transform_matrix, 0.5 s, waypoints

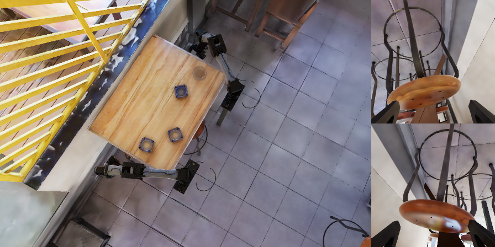R 420 -534 -229, 23 40 -89, -97 13 -19, 92. L 473 451 -220, 20 -45 -87, 96 -8 26, 92. Camera -44 398 1789, 12 -21 -97, -86 -50 0
right matrix: -0.042 -0.972 0.232 0.420 -0.908 0.134 0.398 -0.534 -0.418 -0.194 -0.888 -0.229; gripper: 0.092
left matrix: 0.183 0.963 0.200 0.473 0.891 -0.076 -0.448 0.451 -0.416 0.260 -0.872 -0.220; gripper: 0.092

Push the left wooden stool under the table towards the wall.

done
